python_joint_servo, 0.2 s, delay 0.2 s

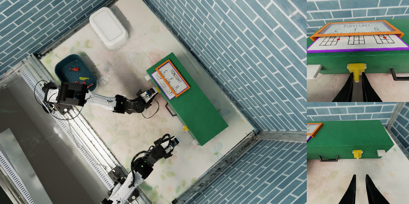R joints 8 72 27 12 9 6, 357 -285 115, 85 -5 -53, -6 -100 0, 21. L joints -48 128 74 23 -39 -20, 446 -30 63, 91 -6 -40, -8 -100 -2, 20. Camera 307 -181 1269, 8 10 -99, 77 -64 0
right.servo_j([0.132, 1.250, 0.477, 0.215, 0.165, 0.103])
right.gripper.move(0.021)
left.servo_j([-0.832, 2.236, 1.295, 0.394, -0.686, -0.347])
left.gripper.move(0.020)

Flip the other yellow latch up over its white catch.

right.gripper.move(0.050)
left.servo_j([-0.878, 2.148, 1.178, 0.425, -0.738, -0.377])
left.gripper.move(0.050)
